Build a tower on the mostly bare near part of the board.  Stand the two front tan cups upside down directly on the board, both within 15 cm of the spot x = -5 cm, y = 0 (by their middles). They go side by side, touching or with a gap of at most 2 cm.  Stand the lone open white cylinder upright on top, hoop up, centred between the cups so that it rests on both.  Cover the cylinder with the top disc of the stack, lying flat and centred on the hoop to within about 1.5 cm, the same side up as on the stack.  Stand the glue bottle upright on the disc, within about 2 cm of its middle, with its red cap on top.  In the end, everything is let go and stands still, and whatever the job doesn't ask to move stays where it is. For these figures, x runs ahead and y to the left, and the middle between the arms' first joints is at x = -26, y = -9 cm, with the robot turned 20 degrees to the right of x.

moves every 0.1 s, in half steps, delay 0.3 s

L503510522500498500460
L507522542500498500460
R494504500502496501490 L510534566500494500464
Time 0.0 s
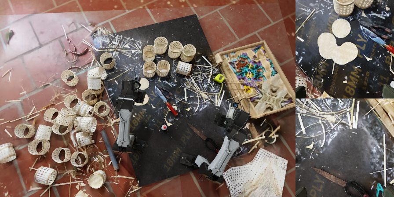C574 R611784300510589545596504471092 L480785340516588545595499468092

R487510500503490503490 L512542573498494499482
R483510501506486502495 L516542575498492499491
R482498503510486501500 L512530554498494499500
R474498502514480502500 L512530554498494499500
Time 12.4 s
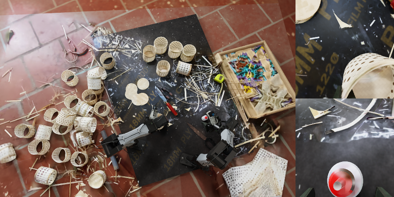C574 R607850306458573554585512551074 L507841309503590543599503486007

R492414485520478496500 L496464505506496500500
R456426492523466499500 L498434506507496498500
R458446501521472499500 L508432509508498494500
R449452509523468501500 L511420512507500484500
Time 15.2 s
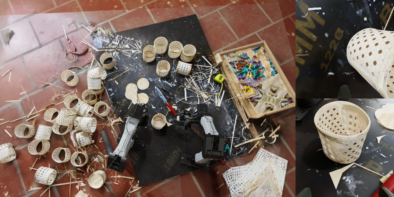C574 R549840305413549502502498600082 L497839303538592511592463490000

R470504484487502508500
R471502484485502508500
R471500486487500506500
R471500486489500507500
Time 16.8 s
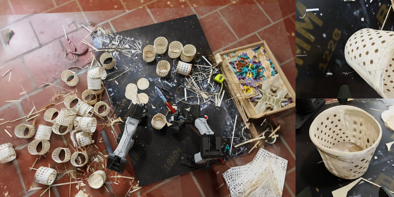C574 R541842303412547499502505600082 L497839303538592512592463489000

hold
R489510501 L513518504
R476520503 L527538509
R461532504 L523564499
R454542504494504500500 L508584482485494506500
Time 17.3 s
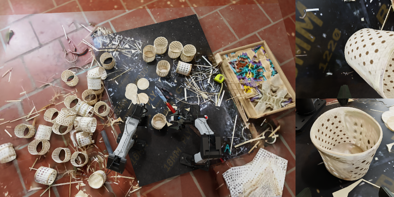C574 R540842303411546499502505600082 L498838304539591514592462488000

R460534500488506498500 L507568477485494508500
R468522496485506495500 L513544479487494506500
R479512501489506494500 L516526484492494506500
R485512506493506496500 L511524485492494506500
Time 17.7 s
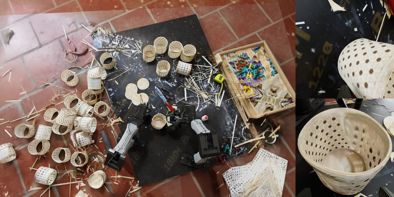C574 R532847304410545499499500600082 L503846306541590515591461486000

R490512505496506494500 L509524486491494508500
R489510503497504497500 L511522487490494505500
R484508503 L517520487491496501500
R482508503 L523516487490500497500
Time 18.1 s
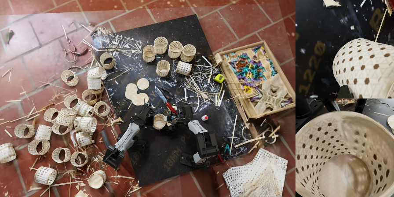C574 R530847304411545499501504600082 L506847306539591516592463487000

R482484503 L530506487492502487500
R485460501 L536498486489504475500
R482434503504498495500 L537482485489506463500
R480412504506496500500 L535468482488506452500
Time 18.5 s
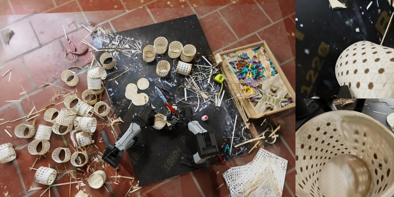C574 R529847304411545500503506600083 L506848306535592518594467490000

R473394506512492508500 L533452483491508444500
R471386505513490511500 L533446483493512443500
R469386498513488513500 L533446477492516441500
R468388496512488514500 L535444476492518441500
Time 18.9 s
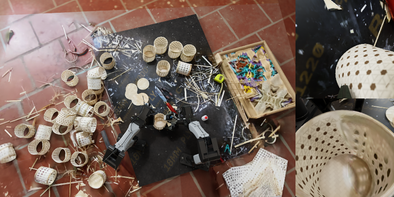C574 R531841304415552502508510599083 L507845307547587518588454493000

R470416495472510514500 L530456474495518452500
R473442493430534515500 L521470473495518465500
R475458492396552515500 L514478475495516475500
R478462497382562514500 L512482477497516478500
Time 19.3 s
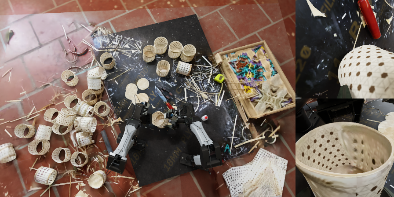C574 R530829305414551502509511599083 L508839308563575518577437495000

R484464503377568510500 L516482476496514480500
R489468509374572507500 L520482477496514480500
R493472515371574502500 L522484478495514482500
R494478517370576500500 L524484478495512482500
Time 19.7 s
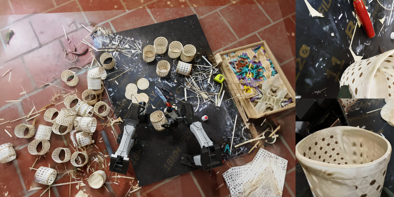C574 R527827301412547498532563571083 L507838308565573518575435493000

R496480520370576498500 L523484480494512481500
R499484523371578496500 L523484480494512481500
R499488523370578493500 L523484482495510482500
R501494523368578491500 L521482486497508482500
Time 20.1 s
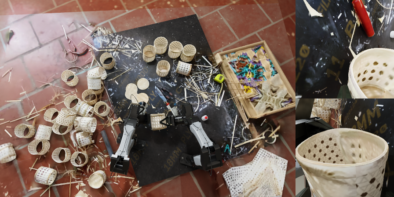C574 R526824300410544498544590501083 L507838307566573517575434492000

R503502522372574488500 L516482489497508484500
R506510521376572487500 L511480491498506487500
R506516519378570486500 L508476494500506487500
R507520517379570484500 L506474502504504489500
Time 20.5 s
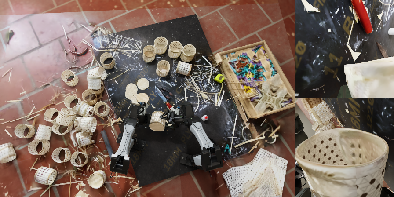C574 R524819301409541498532567433083 L508838306568572514573432493000

R513536504413552472500 L508480494506500500500
R520552492444536459500 L511490485508498513500
R523560487468522450500 L513498473510496522500
R523568482486510445500 L512506468505490525500
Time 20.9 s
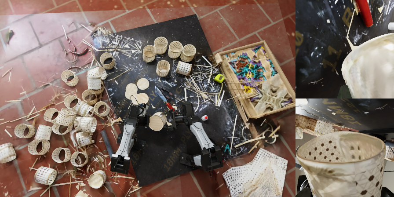C574 R524819302410544499510519402084 L507838303568572510573432496000

R519574479495502444500 L512512464496484526500
R519574479502500442500 L513510466490482524500
R521572482506498443500 L516508470484480524500
R523570482505500445500 L521506469478480522500
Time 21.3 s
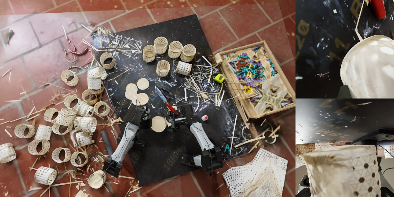C574 R527826297421561495504497400084 L507841296553584512585448490000

R520558490507502458500 L523498482483482513500
R516544501509504471500 L522492497490484505500
R513534506511504480500 L518494508497486501500
R508528507509502486500 L515500511501488504500
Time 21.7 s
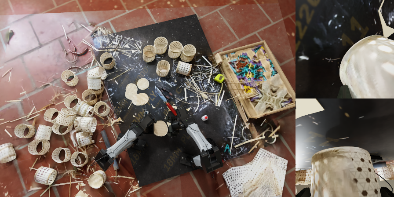C574 R529836290438578491507494400084 L506846287536593503593464498000

R510518509509502490500 L501496515505490504500
R513510513509502492500 L487494519508490502500
R514504515508502494507 L475490525510490501500
R513502517508502494507 L463488530511492504500
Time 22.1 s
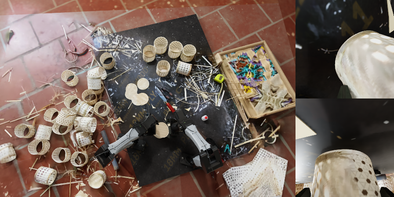C574 R530841289444582492506494400084 L508846285535594497594465503000

R532490517508502494500 L455476534512494508500
R553480519508500494500 L457462536513496511500
R564468523511500497500 L469458536516498509500
R553458532519498500500 L477468532518500510500
